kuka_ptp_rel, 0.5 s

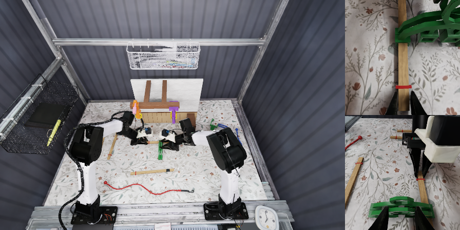R joints 24 112 59 1 -53 -46, 332 -7 70, 2 88 -48, 100 -1 1, 34. L joints -14 123 80 -37 38 73, 383 99 17, -2 -63 -77, -100 2 1, 14. Camera -131 -53 891, 64 -2 -77, -2 -100 0

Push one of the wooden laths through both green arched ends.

R: GRIP(0.0)
L: PTP_REL {A1 -2.00, A2 0.36, A3 0.47, A4 1.41, A5 -0.44, A6 -2.47}
L: GRIP(11.9)
